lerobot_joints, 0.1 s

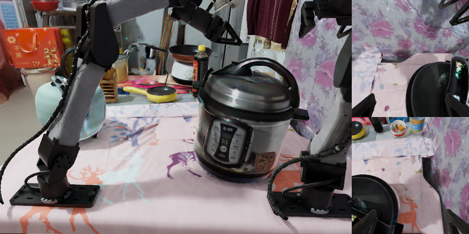R joints -18 64 104 -90 -12 -14, 207 -339 373, 66 0 -75, 0 -100 0, 93. L joints -45 120 135 -53 40 25, 305 -142 343, -1 -88 -47, -100 0 3, 93. Camera -467 -2 437, 91 4 -41, 4 -100 1
{"right_j1.pos": -18.0, "right_j2.pos": 63.9, "right_j3.pos": 103.6, "right_j4.pos": -89.7, "right_j5.pos": -11.9, "right_j6.pos": -13.9, "right_grip.pos": 100, "left_j1.pos": -45.0, "left_j2.pos": 120.1, "left_j3.pos": 135.3, "left_j4.pos": -52.7, "left_j5.pos": 39.6, "left_j6.pos": 24.5, "left_grip.pos": 100}

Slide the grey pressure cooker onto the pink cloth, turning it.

{"right_j1.pos": -18.0, "right_j2.pos": 63.9, "right_j3.pos": 103.6, "right_j4.pos": -89.7, "right_j5.pos": -11.9, "right_j6.pos": -13.9, "right_grip.pos": 100, "left_j1.pos": -47.4, "left_j2.pos": 119.8, "left_j3.pos": 134.0, "left_j4.pos": -51.0, "left_j5.pos": 41.5, "left_j6.pos": 25.9, "left_grip.pos": 100}
